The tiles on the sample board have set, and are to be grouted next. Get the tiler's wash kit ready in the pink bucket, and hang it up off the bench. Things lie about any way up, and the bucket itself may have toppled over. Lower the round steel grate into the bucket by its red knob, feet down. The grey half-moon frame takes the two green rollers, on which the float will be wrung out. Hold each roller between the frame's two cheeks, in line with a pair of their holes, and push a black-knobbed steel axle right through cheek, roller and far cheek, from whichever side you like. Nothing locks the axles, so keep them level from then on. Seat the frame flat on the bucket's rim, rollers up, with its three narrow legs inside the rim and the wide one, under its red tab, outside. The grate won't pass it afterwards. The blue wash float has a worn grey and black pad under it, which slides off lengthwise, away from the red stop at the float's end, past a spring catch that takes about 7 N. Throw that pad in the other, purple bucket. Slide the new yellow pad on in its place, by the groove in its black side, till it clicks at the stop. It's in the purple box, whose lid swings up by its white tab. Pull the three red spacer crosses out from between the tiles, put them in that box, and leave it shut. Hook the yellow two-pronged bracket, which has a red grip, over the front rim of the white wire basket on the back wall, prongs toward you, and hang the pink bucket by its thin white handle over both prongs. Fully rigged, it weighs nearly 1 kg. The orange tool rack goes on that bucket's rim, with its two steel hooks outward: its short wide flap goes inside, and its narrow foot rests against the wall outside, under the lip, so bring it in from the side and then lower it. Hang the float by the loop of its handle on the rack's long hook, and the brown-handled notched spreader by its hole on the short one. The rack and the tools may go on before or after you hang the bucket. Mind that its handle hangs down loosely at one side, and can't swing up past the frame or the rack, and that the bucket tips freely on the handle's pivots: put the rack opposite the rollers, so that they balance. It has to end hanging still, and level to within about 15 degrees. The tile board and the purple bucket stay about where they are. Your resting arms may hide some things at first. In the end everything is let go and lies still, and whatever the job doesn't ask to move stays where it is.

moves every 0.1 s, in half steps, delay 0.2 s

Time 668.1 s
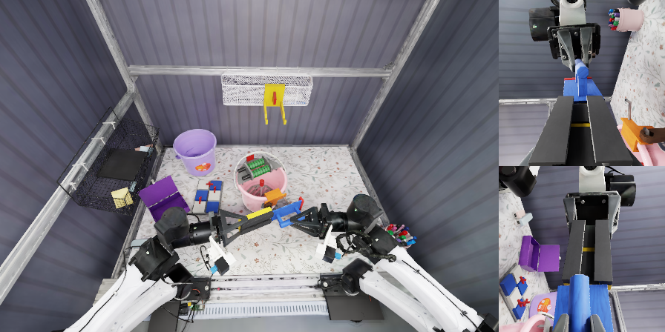C550 R532643316400504498496401511016 L499640313597508523493600494055

R500510497 L483516502492496507490
R500510503499502494490 L483512502494496508490
R499508507501504493490 L486502499497500508490
R499506512500508490490 L485490496498502506490
R499504514501508488490 L488482496499502507490
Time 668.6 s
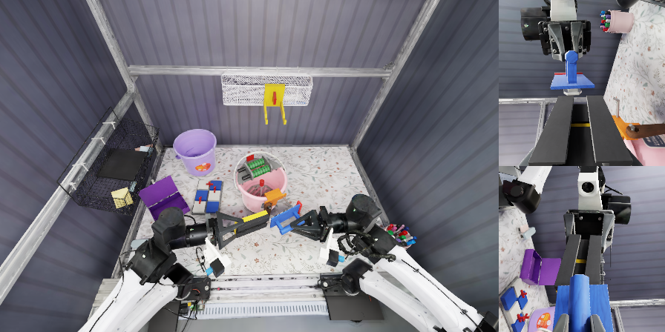C550 R531643313400504491495401510016 L496643313596513525490599489055

R500504516501510486490 L491486495498504509490
R501508518501512486490 L494492498494504511490
R501510518500512484490 L493496502494502511490
R501512518500512484490 L492494501494504511490
R501512521501514483490 L492494501494504511490
